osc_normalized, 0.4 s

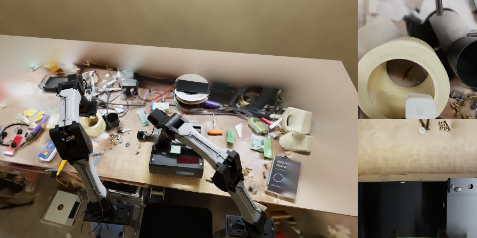R 277 117 134, 0 30 -96, 100 -1 0, 35. L 418 483 132, 14 4 -99, 17 -98 -2, 24. Camera -97 11 971, 54 3 -84, 9 -100 2

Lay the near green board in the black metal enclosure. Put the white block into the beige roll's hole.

[-0.041, 0.056, -0.159, -0.008, 0.011, 0.032, 0.49, 0.040, 0.119, -0.005, -0.015, 0.047, -0.035, 0.73]
